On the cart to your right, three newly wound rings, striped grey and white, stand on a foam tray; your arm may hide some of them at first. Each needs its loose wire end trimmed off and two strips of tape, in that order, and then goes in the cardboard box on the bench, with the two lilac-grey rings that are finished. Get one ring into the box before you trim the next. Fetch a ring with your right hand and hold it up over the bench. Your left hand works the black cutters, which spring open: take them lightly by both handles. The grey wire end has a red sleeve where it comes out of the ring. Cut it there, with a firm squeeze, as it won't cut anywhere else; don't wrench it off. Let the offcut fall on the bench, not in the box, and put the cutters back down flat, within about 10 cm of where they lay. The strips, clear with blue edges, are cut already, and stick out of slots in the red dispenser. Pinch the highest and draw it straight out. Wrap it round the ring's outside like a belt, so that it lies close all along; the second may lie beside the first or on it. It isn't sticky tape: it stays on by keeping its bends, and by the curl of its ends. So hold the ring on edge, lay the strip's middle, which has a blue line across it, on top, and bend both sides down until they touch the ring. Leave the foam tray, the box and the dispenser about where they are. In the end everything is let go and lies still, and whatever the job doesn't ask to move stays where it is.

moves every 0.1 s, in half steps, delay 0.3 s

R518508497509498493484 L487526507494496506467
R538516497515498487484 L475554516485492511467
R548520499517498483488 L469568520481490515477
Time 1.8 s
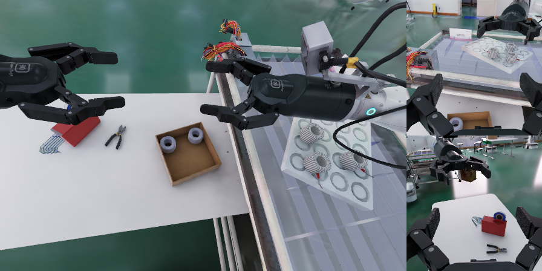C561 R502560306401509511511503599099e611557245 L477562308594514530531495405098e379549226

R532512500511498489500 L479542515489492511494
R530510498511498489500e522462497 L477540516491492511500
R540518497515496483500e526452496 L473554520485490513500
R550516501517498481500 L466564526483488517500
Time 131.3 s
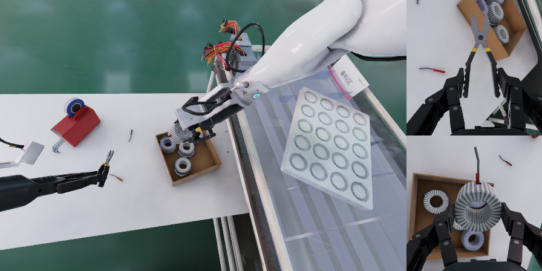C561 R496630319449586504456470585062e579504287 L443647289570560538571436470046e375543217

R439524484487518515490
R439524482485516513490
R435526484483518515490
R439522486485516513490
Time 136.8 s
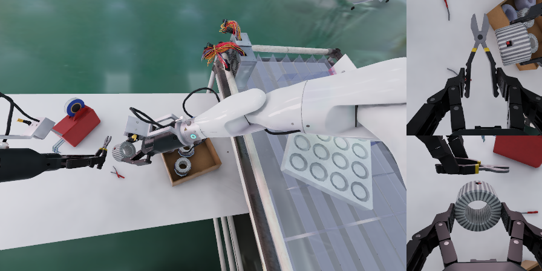C561 R453646310424565503503499600061e570542287 L437650305555576536584452474043e374535226

R502490556509528515490 L486520565496504532500
R505498540505522510490 L490512553498506526500
R508500537505522510490 L497514546496508528500
R501488546509528517490 L495524550492502536500
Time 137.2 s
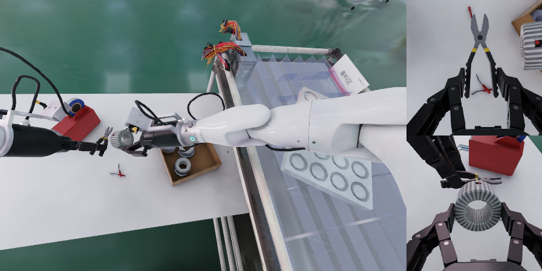C561 R451643320421557519520495598062e576550282 L433654317538586533592468477043e378531241

R505494538509532519490 L502536556498506536500
R510498525507532518490 L505552546500508532500
R507504509503518512490 L499540520499504520500
R504502494503518512490 L501544512505504508500e520538507
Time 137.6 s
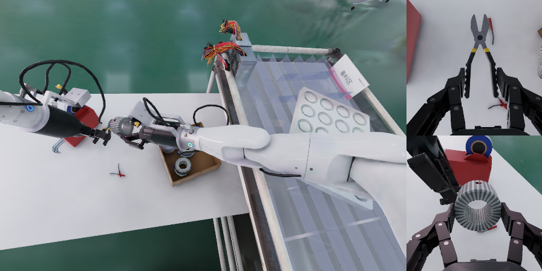C561 R451639330420546538539492592062e579565270 L433658328519594529597487477043e389527259

R506490494509524519490 L489562509510500505500e505558488
R503500484503516512490 L494548500506502502500
R502506464501516514490 L502542504508502499500
R510484467509524521490 L503556510512500497500
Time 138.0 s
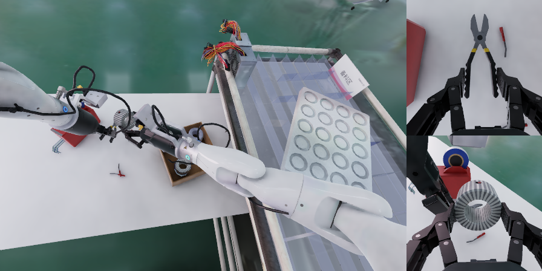C561 R453637334423535554555492583062e577582250 L433668333509595531597499476043e399532268

R501506454501516514490 L498546496508502499500
R496498442501514518490 L498524500
R514480443509520521490 L501516508
R520488447502522524490e483496431 L500516502
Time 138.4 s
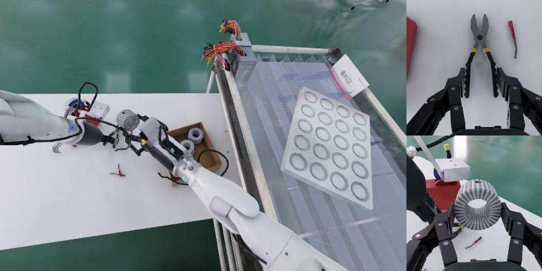C561 R455635330429524566567495574062e565593221 L433679333509593536597500476043e399541265

R524492470501520518490e491496455 L502508498500500500518
R523500489497514510490e496498476 L500502500500500500518
R506504496498506506490 L500502498500502500511
R496498498
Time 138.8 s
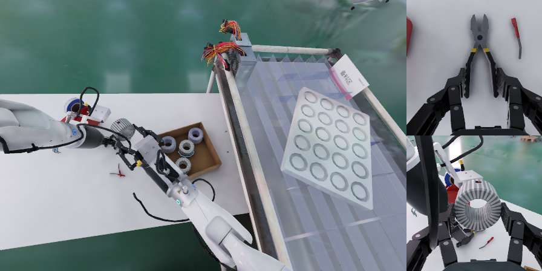C561 R455633321431515571572497570062e559594209 L433682334510592538597500475046e400544264

hold
hold
hold
L495472508
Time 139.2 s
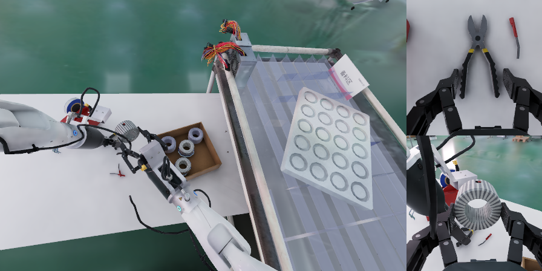C561 R457634320434513574574501567062e559593206 L433682334510592538597499475060e400544264

L495442516
L493428522
L495454510
L490454503e482476493
L488440501e477468488
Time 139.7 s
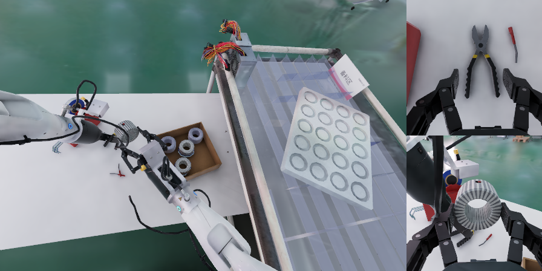C561 R457633320433513573574501567062e559593206 L432674336510592538597500474060e398539265

L485426511
L494454506
L472470494496504502465
L451472483494508504465
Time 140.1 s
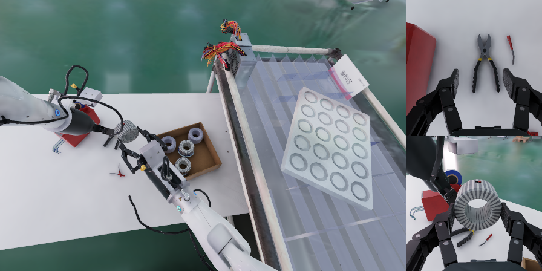C561 R457633320433513573574501567062e559593206 L430663338510592538597500474060e394532264

L433466483496504502476
L459480485496502500493
L457486483496502500500
L449486479496508502500
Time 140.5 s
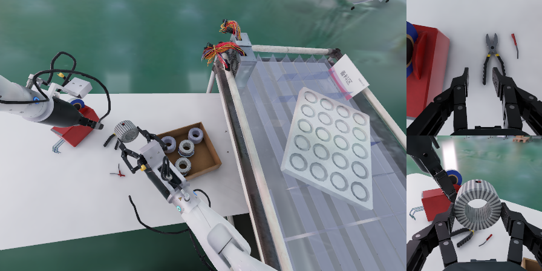C561 R457633320433513573574501567062e559593206 L423655336510593535595501469030e390526261

L430486473494506502500
L457490483
L459490481496502500500
L450488473494508502500
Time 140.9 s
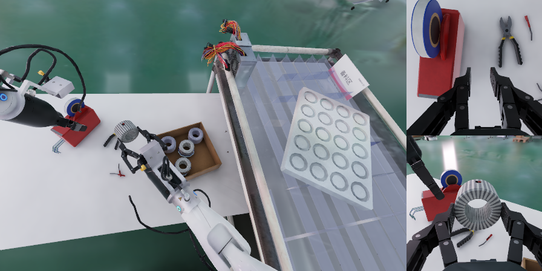C561 R457633320433513573574501567062e559593206 L412653332511594532593502464026e386524256

L434486468494506502500
L459490479
L457500481496504500500
L447508478494510500500
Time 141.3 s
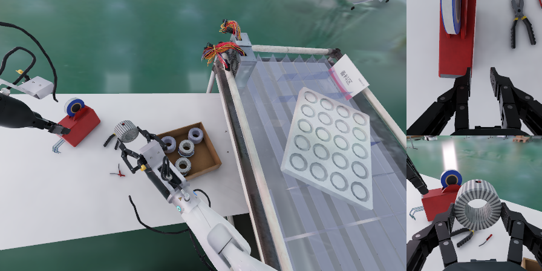C561 R457633320433513573574501567062e559593206 L401650327511595528591502459026e383523252

L440512474492506499500
L471506484
L500520500
L512534507
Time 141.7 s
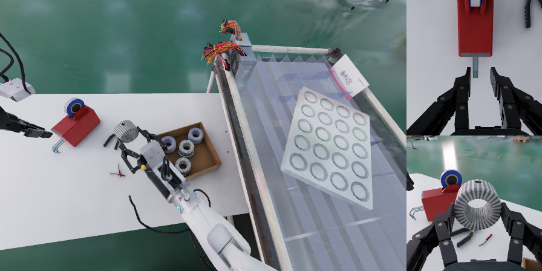C561 R457633320433513573574501567062e559593206 L390650323511596524589501454026e382525250

L510536507
L505526508
L508520507
L506516506
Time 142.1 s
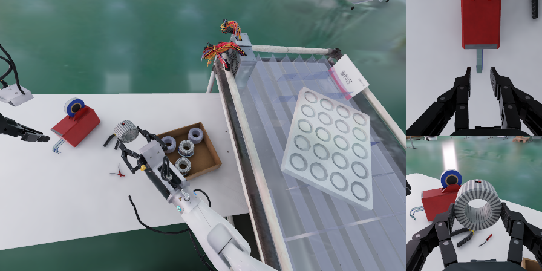C561 R457633320433513573574501567062e559593206 L388655322512597522589500453026e384528252

L506516506
L506514506
L506514504
L506514504
